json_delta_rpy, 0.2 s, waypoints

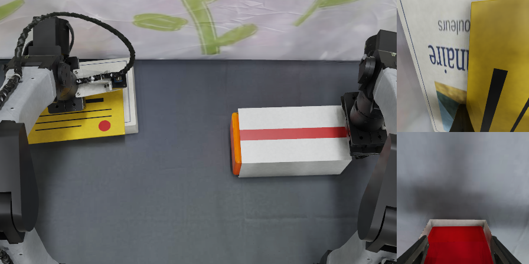R 285 -319 73, -1 -8 -100, -100 1 1, 74. L 416 225 57, 37 3 -93, -92 -6 -38, 0. Camera -61 -6 954, 39 -2 -92, -4 -100 0

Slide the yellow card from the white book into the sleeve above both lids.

{"right": {"rotation": {"roll": 0.0, "pitch": 0.0, "yaw": -0.1}}, "left": {"position": {"x": -8.7, "y": -1.3, "z": -4.9}, "rotation": {"roll": 0.1, "pitch": 2.2, "yaw": -0.5}}}
